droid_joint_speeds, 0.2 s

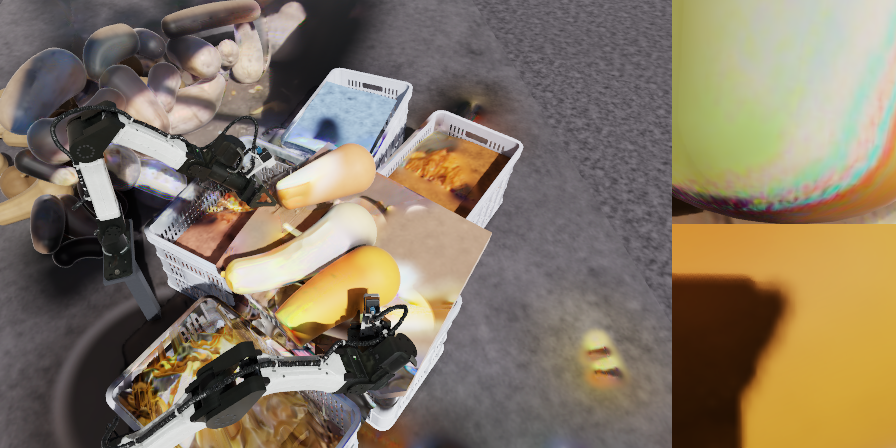R joints 3 144 110 -8 -63 -40, 572 -132 75, 29 91 -30, 95 -30 1, 42. L joints 6 96 49 3 11 -14, 430 323 65, 72 -12 -69, 13 -94 31, 94. Camera 328 -664 1098, 19 61 -77, 95 -30 0

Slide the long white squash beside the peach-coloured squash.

[0.00, 0.00, 0.00, 0.00, 0.00, 0.00, 0.55, 0.07, 0.13, 0.09, 0.05, 0.08, 0.09, 0.00]
